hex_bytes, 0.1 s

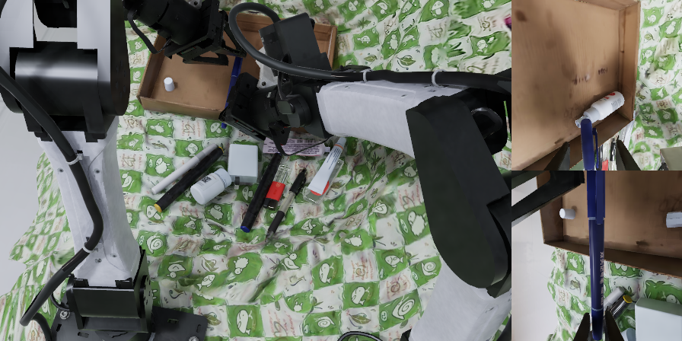R -38 618 447, -59 72 37, 75 66 -6, 10. L -37 598 553, 69 72 8, 72 -66 -21, 35. Camera 713, 0 87 50, 100 0 0

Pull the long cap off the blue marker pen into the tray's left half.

7FD804801800800800F0E8047FB83A80C8068039CF
